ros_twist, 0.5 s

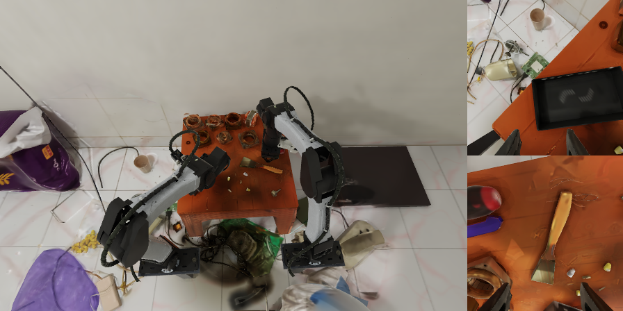R 364 -129 104, 1 4 -100, -99 15 -1, 64. L 259 170 128, 43 41 -81, 68 -73 -1, 42. Camera -145 10 949, 51 0 -86, -4 -100 -2

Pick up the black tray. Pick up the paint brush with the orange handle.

right_twist: {linear: {x: 0.003, y: 0.000, z: -0.001}, angular: {x: 0.01, y: 0.00, z: -0.03}}
right_gripper: {position: 0.064}
left_twist: {linear: {x: 0.000, y: -0.015, z: -0.022}, angular: {x: 0.02, y: -0.04, z: 0.11}}
left_gripper: {position: 0.042}
